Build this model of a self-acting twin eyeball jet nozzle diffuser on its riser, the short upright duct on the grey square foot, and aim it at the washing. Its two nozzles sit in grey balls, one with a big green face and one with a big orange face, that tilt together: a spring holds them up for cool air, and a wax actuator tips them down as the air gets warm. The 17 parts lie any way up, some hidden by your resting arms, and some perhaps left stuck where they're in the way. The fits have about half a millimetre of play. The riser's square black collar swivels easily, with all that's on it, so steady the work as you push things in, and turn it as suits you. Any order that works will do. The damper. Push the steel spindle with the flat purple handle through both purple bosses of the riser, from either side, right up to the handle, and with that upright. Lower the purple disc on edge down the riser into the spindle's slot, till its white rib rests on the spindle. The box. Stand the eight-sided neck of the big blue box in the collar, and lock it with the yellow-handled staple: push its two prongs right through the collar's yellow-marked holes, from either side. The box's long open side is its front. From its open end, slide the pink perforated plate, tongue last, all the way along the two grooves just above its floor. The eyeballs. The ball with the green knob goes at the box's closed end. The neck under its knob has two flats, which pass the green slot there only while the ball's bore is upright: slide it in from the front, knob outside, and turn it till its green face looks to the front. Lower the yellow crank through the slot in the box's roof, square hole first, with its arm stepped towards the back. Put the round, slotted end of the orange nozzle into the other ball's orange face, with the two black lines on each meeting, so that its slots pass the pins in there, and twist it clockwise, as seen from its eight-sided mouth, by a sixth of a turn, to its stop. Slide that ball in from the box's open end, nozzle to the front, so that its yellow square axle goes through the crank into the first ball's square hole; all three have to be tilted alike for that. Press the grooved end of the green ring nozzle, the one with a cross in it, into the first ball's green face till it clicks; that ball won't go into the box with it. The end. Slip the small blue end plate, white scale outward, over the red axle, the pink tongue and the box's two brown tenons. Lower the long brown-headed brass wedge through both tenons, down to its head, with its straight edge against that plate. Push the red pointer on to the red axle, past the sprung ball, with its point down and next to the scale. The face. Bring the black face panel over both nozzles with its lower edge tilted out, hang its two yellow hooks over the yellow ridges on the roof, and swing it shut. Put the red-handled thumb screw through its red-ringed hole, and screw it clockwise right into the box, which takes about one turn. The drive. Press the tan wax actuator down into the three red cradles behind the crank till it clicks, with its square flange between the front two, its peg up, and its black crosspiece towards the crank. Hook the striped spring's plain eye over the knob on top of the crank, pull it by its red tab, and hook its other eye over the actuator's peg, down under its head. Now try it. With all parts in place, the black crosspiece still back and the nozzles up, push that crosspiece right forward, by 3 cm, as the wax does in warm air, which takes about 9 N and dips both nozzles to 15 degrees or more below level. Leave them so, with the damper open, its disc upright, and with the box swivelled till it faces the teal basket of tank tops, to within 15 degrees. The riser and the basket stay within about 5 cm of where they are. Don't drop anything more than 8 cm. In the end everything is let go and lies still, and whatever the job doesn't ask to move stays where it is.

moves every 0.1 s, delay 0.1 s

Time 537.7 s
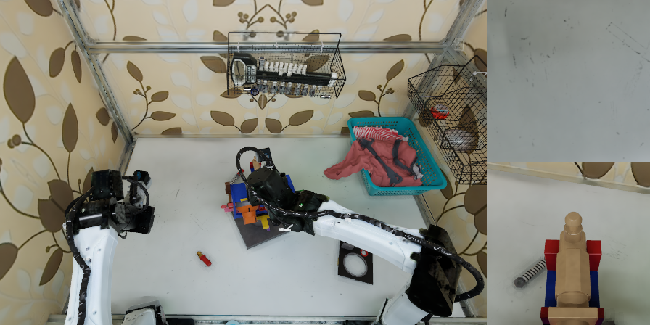C550 R509665371484550585598499519064 L430672344506589546599502483018

R500489504
R500489503503501501490
R499490503503501502490
R499490503503501502490
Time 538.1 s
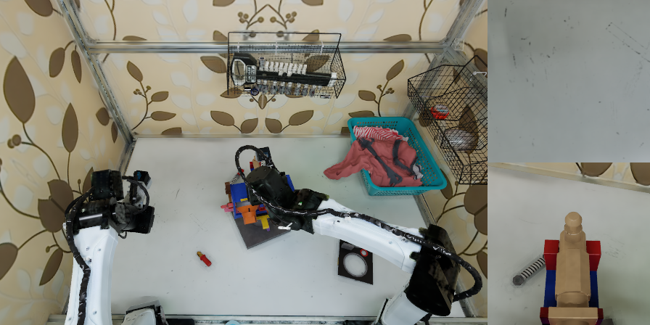C550 R509665371484551585598498519064 L430672344506589546599502483018

R500491503503501502490
R500493502503501502490
R500494502
R500495502
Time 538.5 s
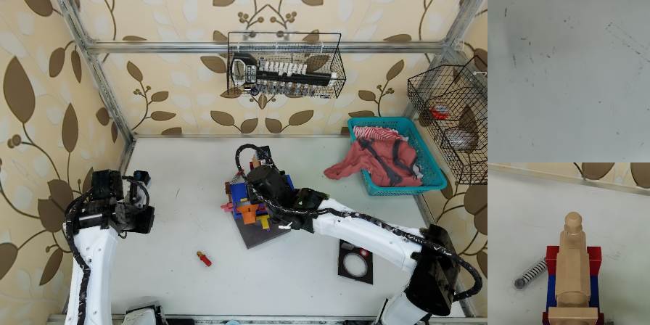C550 R509664371484550585598499519064 L430672344506589546599501483018

R501496501
R501497501
hold
hold
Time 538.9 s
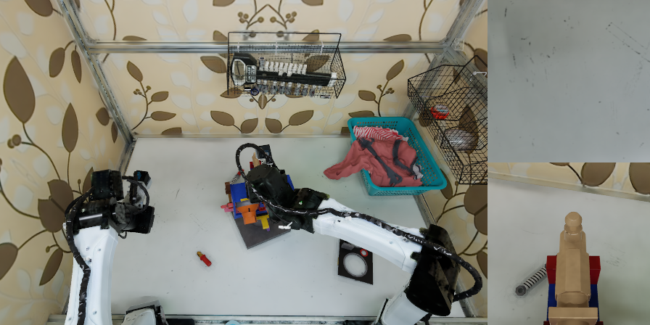C550 R508662372484548586598500519064 L430672344506589546599502483018

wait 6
R501503499
R501506499
R501507498
R501506497
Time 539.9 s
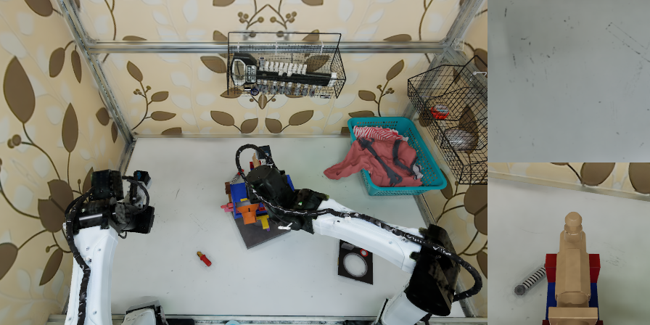C550 R509663372484548586598500518064 L430672344506589546599501483018

R501505497
R502507497
R502510497
R502512497
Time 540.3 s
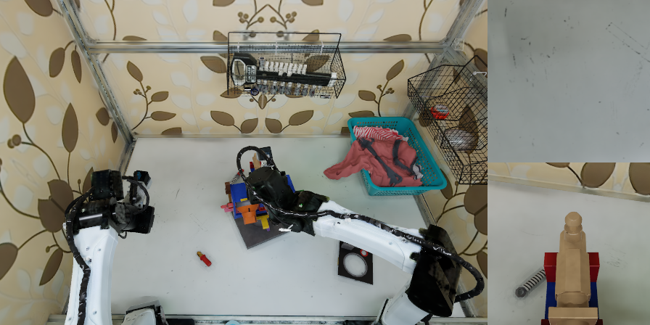C550 R509664372483547587598501518064 L430672344506589546599501483018

R501512497
R501512497497500497490
R501512496497499497490
R501512496497499497490
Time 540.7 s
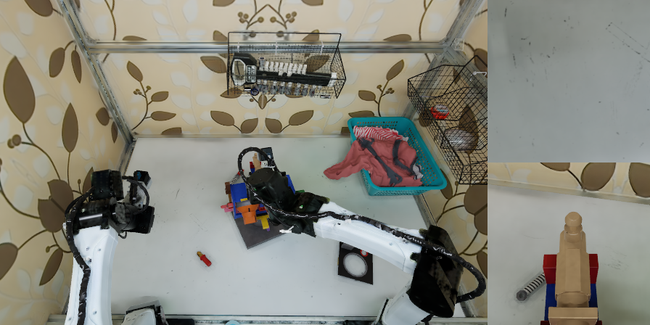C550 R509664372483545587598502518064 L430672344506589546599501483018

R501512496497499497490
R501512496497499497490
R501512496497499497490
R501512496497499497490
R501511497497499497490
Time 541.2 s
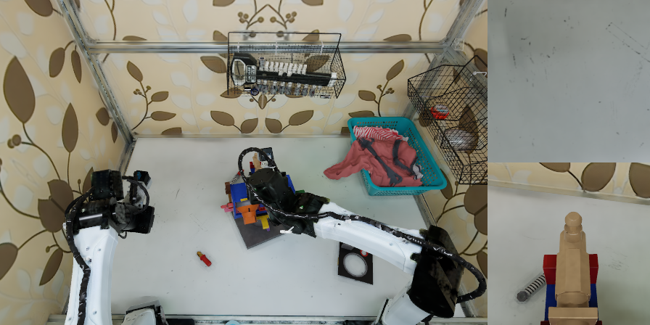C550 R509664372483545588598502518064 L430672344506589546599501483018

R501511497497499496490
R501511497497499496490
R501511497497499497490
R501511497497500497490
R501506498497500497490
R500501499497499497490
R500498500497499497490
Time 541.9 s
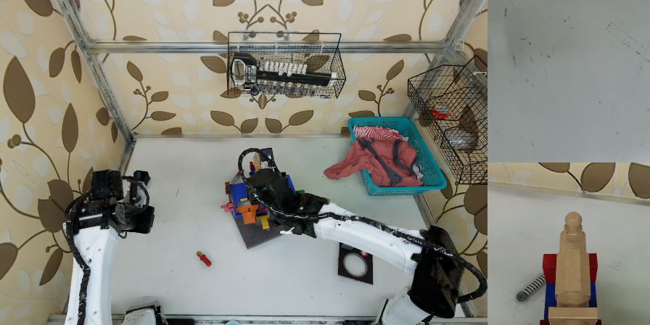C550 R509664372483545588598502518064 L430672344506589546599501483018

R499494501497499498490
R498494502
R498492504
R497492505
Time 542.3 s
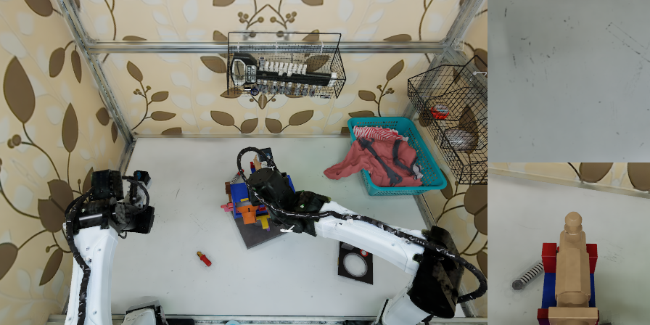C550 R510664371484549586598499519064 L430672344506589546599501483018

R497492505
R497492505
R497492505
R497492505
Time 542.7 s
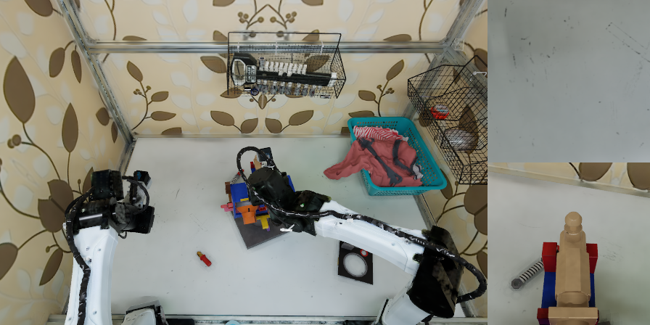C550 R510664371484549586598498519064 L430672344506589546599501483018

R497493505
R497492504502500503490
R497492503502500503490
R497492503502500503490
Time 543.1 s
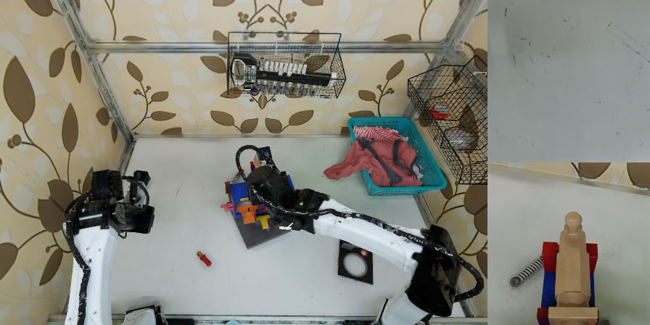C550 R509664371485550585598497519064 L430672344506589546599501483018

R497492503502500503490
R497493503502500503490
R496493502503500503490
R497493502503500503490
R497493502503500503490
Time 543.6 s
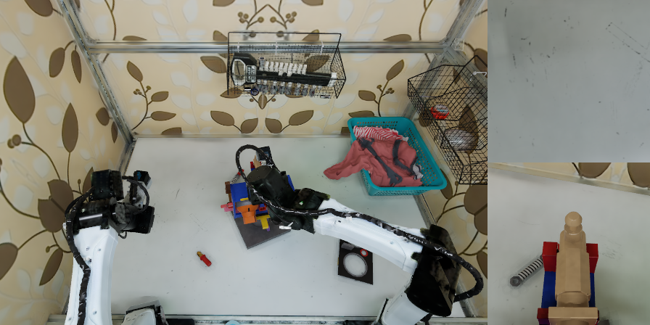C550 R509664371485550585598498519064 L430672344506589546599501483018

R498494503502501503490
R499495502
R500497501
R500498501
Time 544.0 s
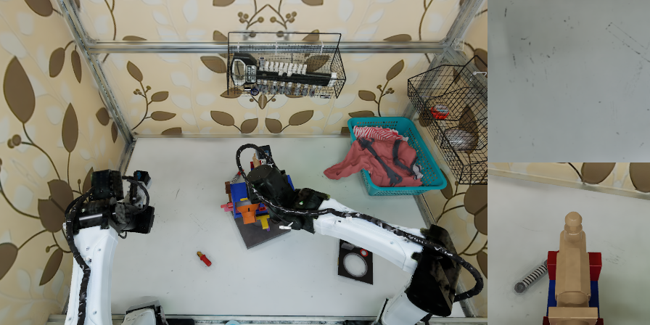C550 R509663372484549586598499519064 L430672344506589546599501483018

hold
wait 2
R501502500
R501505500
R501506499500502500490
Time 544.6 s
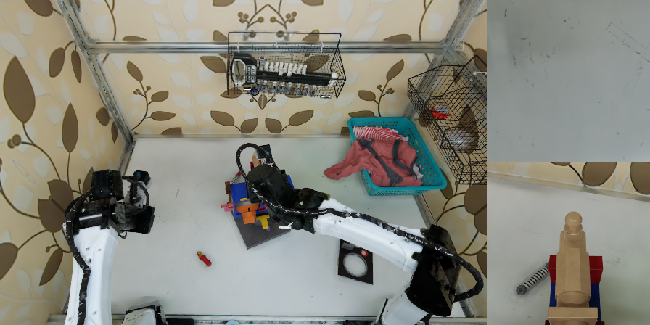C550 R508662372483548586598500519064 L430672344506589546599501483018

R502508497
R503511496
R503513496
R503516495
